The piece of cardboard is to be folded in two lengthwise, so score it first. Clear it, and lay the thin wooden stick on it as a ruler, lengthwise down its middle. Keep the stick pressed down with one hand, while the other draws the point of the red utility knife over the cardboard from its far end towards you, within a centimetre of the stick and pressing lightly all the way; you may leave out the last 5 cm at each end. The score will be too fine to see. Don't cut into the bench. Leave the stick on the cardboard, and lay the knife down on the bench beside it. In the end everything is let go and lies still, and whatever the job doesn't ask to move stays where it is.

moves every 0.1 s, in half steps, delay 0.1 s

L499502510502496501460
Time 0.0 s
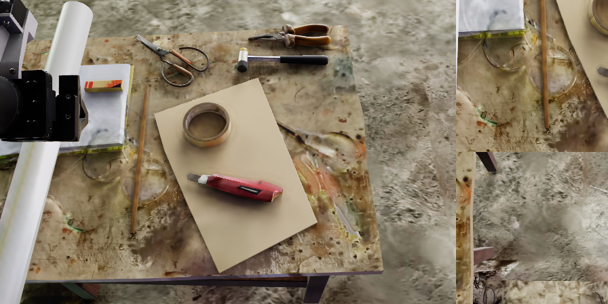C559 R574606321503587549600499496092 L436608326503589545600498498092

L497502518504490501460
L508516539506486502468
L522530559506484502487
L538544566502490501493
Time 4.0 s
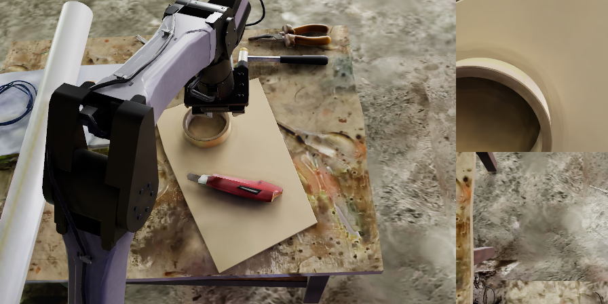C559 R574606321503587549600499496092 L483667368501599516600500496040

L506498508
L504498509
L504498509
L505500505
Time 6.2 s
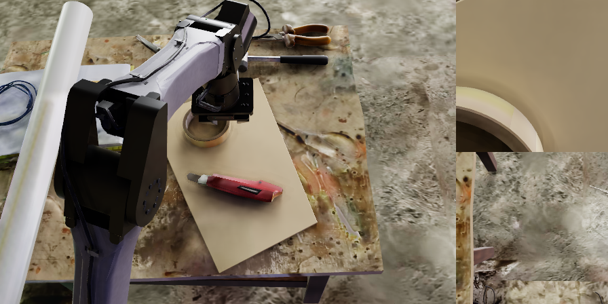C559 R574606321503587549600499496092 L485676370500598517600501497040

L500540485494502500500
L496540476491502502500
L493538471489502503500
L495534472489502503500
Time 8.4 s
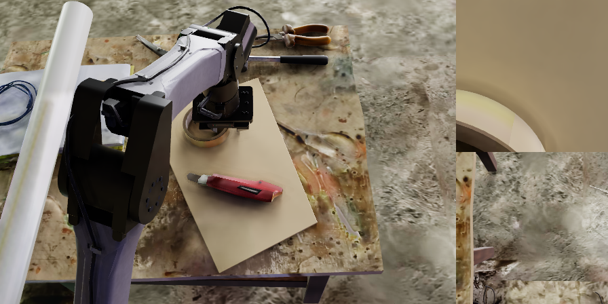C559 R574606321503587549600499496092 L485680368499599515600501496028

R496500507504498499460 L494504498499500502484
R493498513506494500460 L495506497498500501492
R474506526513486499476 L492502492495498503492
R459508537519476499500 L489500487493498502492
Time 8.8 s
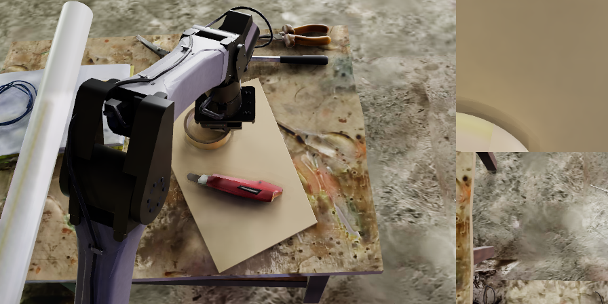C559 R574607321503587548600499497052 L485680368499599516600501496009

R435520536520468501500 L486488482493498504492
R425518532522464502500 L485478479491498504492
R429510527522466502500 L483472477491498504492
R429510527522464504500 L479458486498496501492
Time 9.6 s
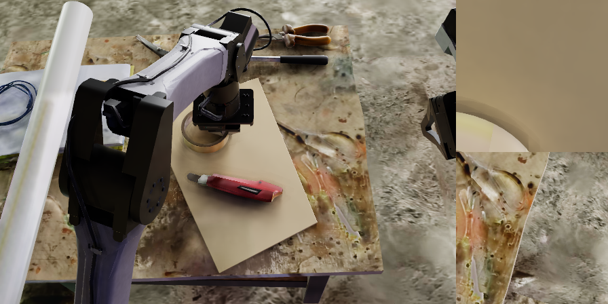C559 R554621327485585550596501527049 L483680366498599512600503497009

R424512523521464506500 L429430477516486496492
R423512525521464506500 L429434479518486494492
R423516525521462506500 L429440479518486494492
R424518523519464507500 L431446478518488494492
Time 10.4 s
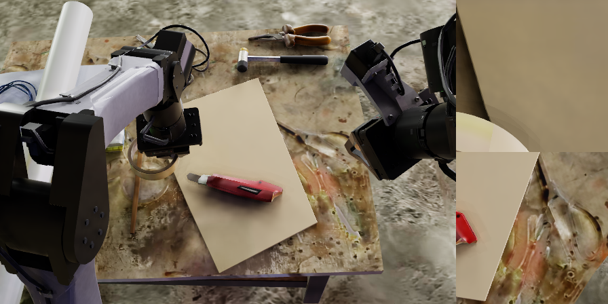C559 R532634331465580548581500558049 L461675351495599509599503513009

R417534524514462508500 L431462480519494497492
R420530522514462508500 L433466478519494497492
R418532522514460508500 L431468478519494497492
R416534519514460508500 L432472476519496497492
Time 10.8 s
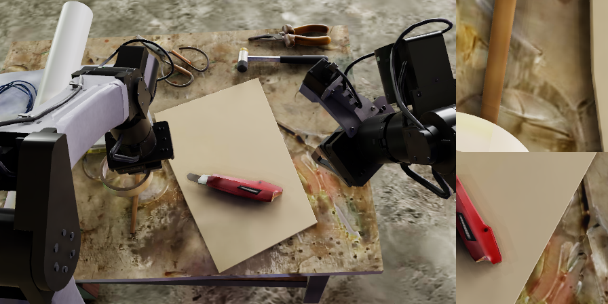C559 R521641333456579544570500571049 L449674344494599510598503521009

R419532516513462507500 L437474479519498497492
R417534515513460507500 L443480487521496497492
R415536515513460507500 L449484497523494498492
R422534513511462507500 L458484503523494498492
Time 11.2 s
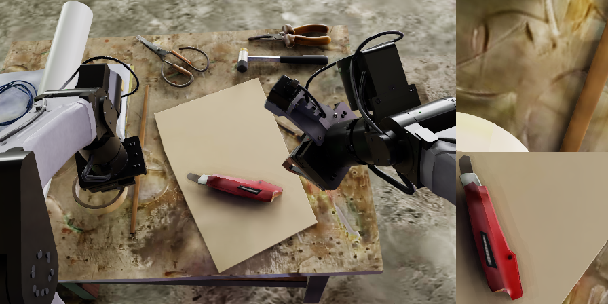C559 R511649335449577537557498582049 L438676338493599510596504527009

R425538511511464507500 L471492507521498497492
R431534511511466507500 L483494508519502499492
R433528511510470509500 L492496508517504498492
R448514509508476508500 L495490511515504498492
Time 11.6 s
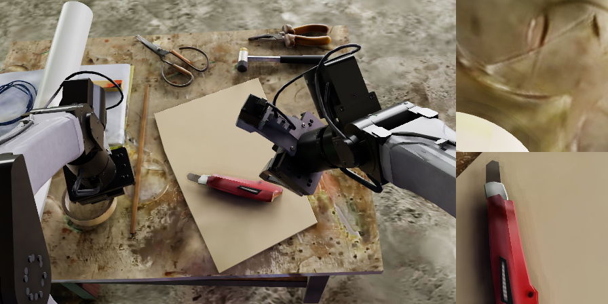C559 R502657336443577529544498590049 L434679335492599511595504532008

R456508509506480508500 L496488514515504498492
R460504510506484508500 L497488512513504497492
R460504510504484507500 L498492508511504497492
R462500511504486507500 L498494506509504496492
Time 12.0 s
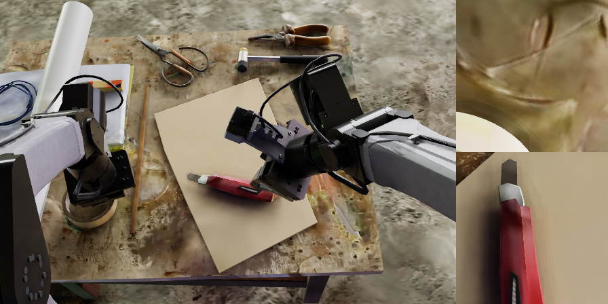C559 R498663335442577524537499593049 L434680335492599512595503532008

R464494511506488508500 L498494506509504496492
R468490512506490508500 L499494504509504496492
R468492510504490507500 L499496502509504498492
R471496509503490505500 L499498502507504498492
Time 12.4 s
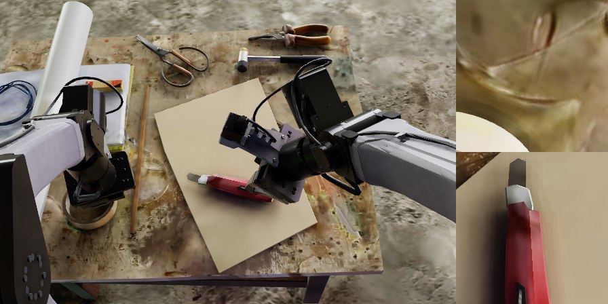C559 R496665335441578522535500594049 L434681335492599512595503532008

R471498509503490505500 L499496504507504498492
R473492507505492505500 L501496504507504496492
R475488508504492507500 L501496504507504496492
R479484511506494508500 L501496504507504496492
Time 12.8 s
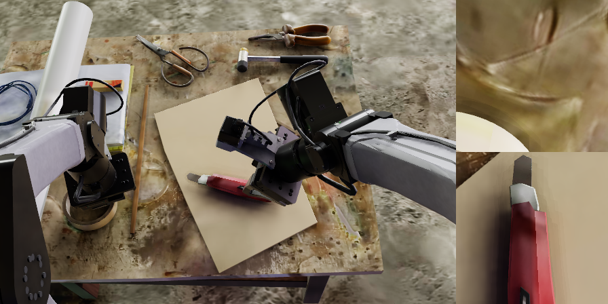C559 R495667335442578521534500594049 L434681334492599512595503532008

R479486509504494507500 L499496504507504496492
R479486509504494507500 L499496504507504498492
R480486507504494507500 L499494504507504498492
R481486508505494505500 L499496504507504496492
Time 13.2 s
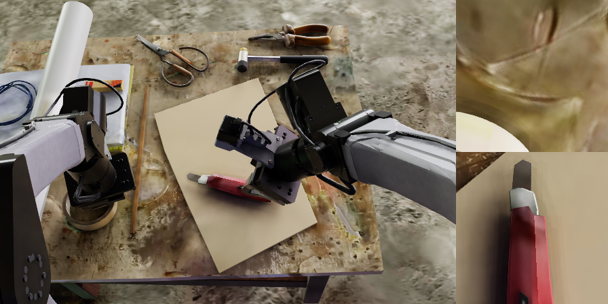C559 R494667336441578521533500594049 L434681334492599512595503532008

R486490507503496505500 L501496504507504496492
R493494504 L501496504507504496492
L499496504507504498492
L499496504507504498492
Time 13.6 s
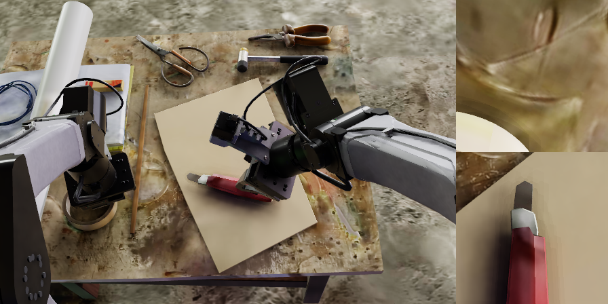C559 R492665337438576521531499595049 L434681334492599512595503532008

L499496504507504496492
L501496504507504496492
L501492502507504496492
L500488500507504498492
L500482506509504496492
L499474512511504497492
L501474513511504497524
L499474512511504497524
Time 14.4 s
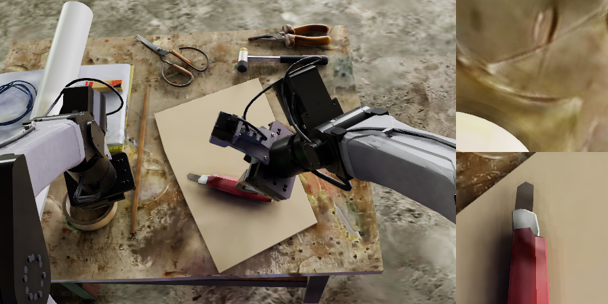C559 R492665336438576521531499595049 L433681334492599512595503532011

L501474513513504497518
L501476513511504497500
L501476513511504497500
L501476511511504497500
R494496507505500503500 L503474505509504496500
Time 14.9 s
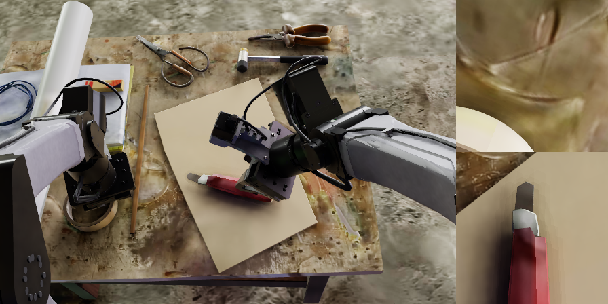C559 R492665336438576521531499595049 L433681335492599512595504532031

R486490513508498508500 L503474497505504497500
R471486523517498521500 L505472483495504497500
R458484532522496533500 L507468473489504495500
R461512521519496532500 L511454482487510494500
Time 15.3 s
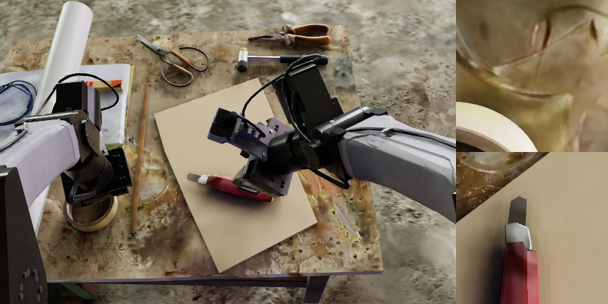C559 R490663339434572524530496595049 L433677335493599515595502530031

R470542503509498527500 L515436500491514496500
R483564487500500516500 L525440521487524494500
R490568485495500511500 L536454530481532493500
R489552487494500507500 L542482536475536493500
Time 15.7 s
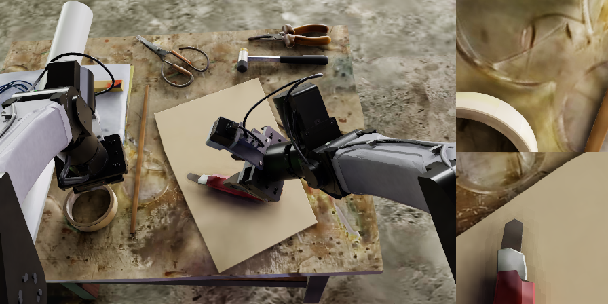C559 R486671340427564526529495596049 L434668338495599515597502525031

R489538487495500505500 L546512531469534494500
R491528485 L542524515468530496500
R494520482 L535522509474522497500
R497520481 L529518508480516497500
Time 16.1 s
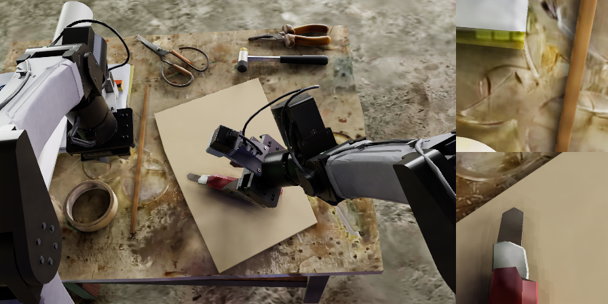C559 R485676341427563525529496596049 L438667347497600508599502510031

R497518479494500500500 L525518509484512498500
R497518479494500500500 L523520506484510498500
R497518479492500500500 L522520504484510498500
R499518479494500500500 L519518499486508496500
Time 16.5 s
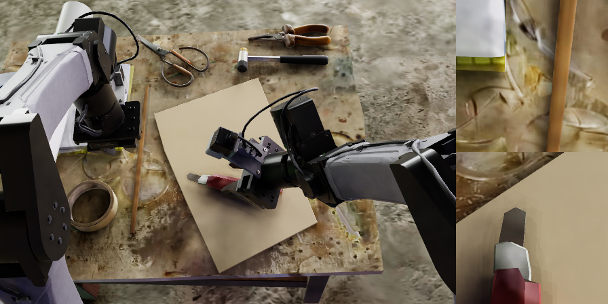C559 R485676340426563525529496596049 L440667351498600505600502506031

R501518482494500500500 L519518499488506497500
R501516482494500500500 L519518499488506497500
R501516482494500500500 L520518503488506497500
R498514483 L520520501488506497500
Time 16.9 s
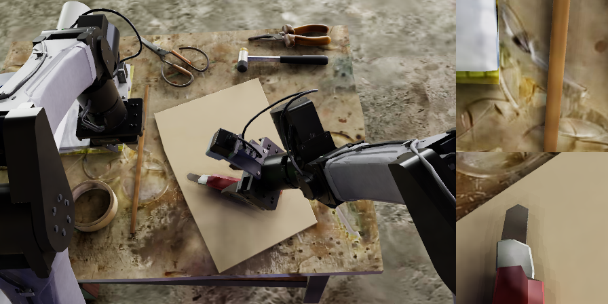C559 R485677340427563524529497596049 L441668353498600505600502504031

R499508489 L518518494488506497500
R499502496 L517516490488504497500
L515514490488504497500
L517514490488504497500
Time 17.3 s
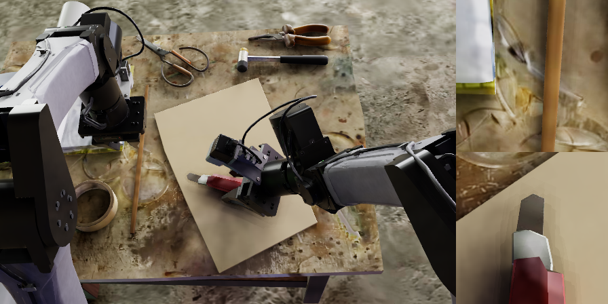C559 R485679338426564523529499596049 L441668354498600505600502503031

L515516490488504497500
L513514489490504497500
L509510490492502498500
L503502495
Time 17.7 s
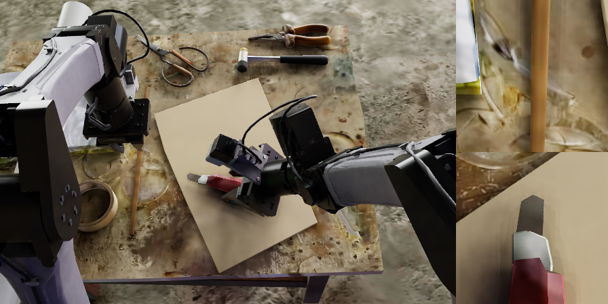C559 R485679338426564523529499596049 L443670353499600501600501502031

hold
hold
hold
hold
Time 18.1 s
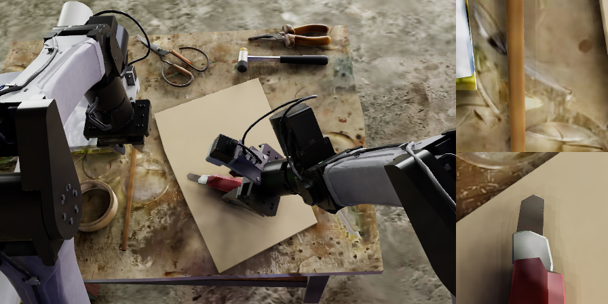C559 R485679338426564523529499596049 L443670353499600499600501502031

R500498500500500500460 L499502504504502501500
R500500500500500500460 L498504508
R500500500500500500469 L493514513508504502500
R500500500500500500469 L490524516510504501500
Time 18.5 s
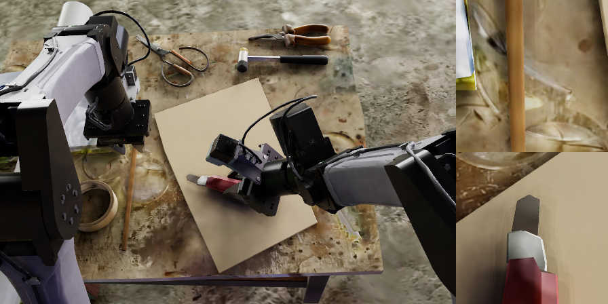C559 R485679338426563523529499596032 L443670353499600499600501501031

R503500495497500497469 L485538509508502502500
R507500489493500496490 L482550497504498501500
R513488481485500496490 L485552494
R519478474477500494490 L488550497
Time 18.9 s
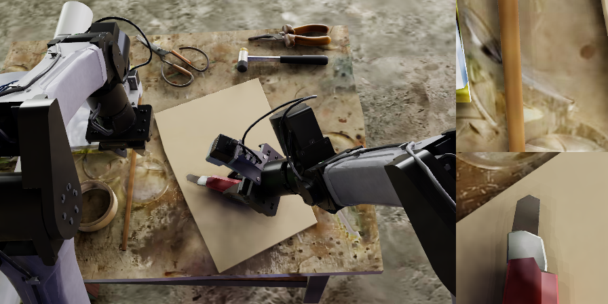C559 R485679338426563523529499596032 L443674352499600500600501499031

R539460479468504498490 L487544503504498501500
R552442491463508500490 L488540507
R572436517462516502490 L488536505
R578432533465522505490 L488534497502498501500
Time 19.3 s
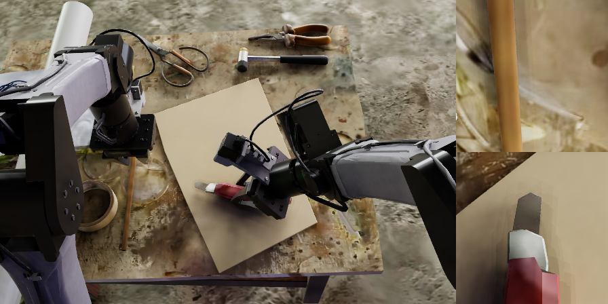C559 R490678334428568514531513594032 L443679352499600499600501499031

R567438530472518505490 L487530494499496502500
R566444524472518505490 L489530489496496501500
R568444524469518506490 L488530482494496500500
R564446525472518505490 L489528479494496500500
